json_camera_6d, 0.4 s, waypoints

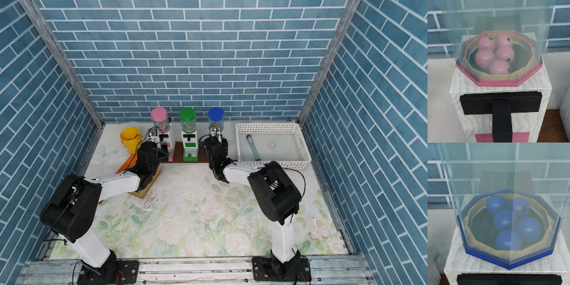R 8 -16 952, -1 -54 84, 100 -1 0, 46. L -240 8 930, 1 -51 86, 100 2 0, 45. Camera 867, 0 -64 -77
{"right": {"position": [0.008, -0.016, 0.952], "rotation": [-0.011, -0.844, -0.536, 1.000, -0.015, 0.003], "gripper": 0.046}, "left": {"position": [-0.240, 0.008, 0.930], "rotation": [0.021, -0.858, -0.514, 1.000, 0.023, 0.003], "gripper": 0.045}}

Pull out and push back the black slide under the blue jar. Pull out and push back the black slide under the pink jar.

{"right": {"position": [0.009, -0.015, 0.953], "rotation": [-0.013, -0.847, -0.531, 1.000, -0.015, -0.001], "gripper": 0.046}, "left": {"position": [-0.237, -0.011, 0.945], "rotation": [0.008, -0.843, -0.538, 1.000, 0.012, -0.004], "gripper": 0.046}}
